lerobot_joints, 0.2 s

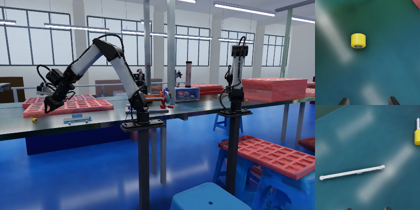R joints -40 93 38 16 8 -4, 302 -594 76, 50 -61 -61, -69 -71 14, 29. L joints 54 117 77 -10 2 -5, 311 730 66, 40 51 -76, 84 -54 8, 37. Camera -882 649 288, 89 -42 -18, -43 -90 0
{"right_j1.pos": -39.7, "right_j2.pos": 93.2, "right_j3.pos": 38.5, "right_j4.pos": 16.5, "right_j5.pos": 8.4, "right_j6.pos": -3.5, "right_grip.pos": 31, "left_j1.pos": 53.9, "left_j2.pos": 117.1, "left_j3.pos": 77.4, "left_j4.pos": -10.2, "left_j5.pos": 1.7, "left_j6.pos": -5.4, "left_grip.pos": 39}

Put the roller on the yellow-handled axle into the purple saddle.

{"right_j1.pos": -45.7, "right_j2.pos": 96.3, "right_j3.pos": 37.8, "right_j4.pos": 26.3, "right_j5.pos": 5.4, "right_j6.pos": -0.9, "right_grip.pos": 32, "left_j1.pos": 54.2, "left_j2.pos": 122.1, "left_j3.pos": 82.0, "left_j4.pos": -5.1, "left_j5.pos": -1.2, "left_j6.pos": -4.4, "left_grip.pos": 40}
